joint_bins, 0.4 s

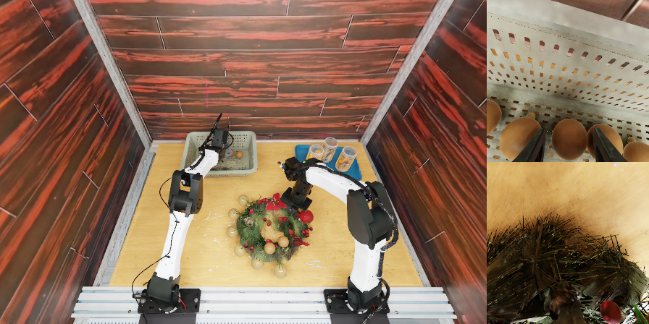R joints 25 113 85 -67 -13 62, 296 -125 67, -18 16 -97, -61 -79 -2, 0. L joints -15 151 129 -24 -11 -25, 652 174 46, 71 2 -71, 19 -97 16, 48. Camera -126 55 892, 64 1 -77, 0 -100 -1

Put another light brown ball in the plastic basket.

128 128 128 128 128 128 2 127 87 91 121 132 135 154
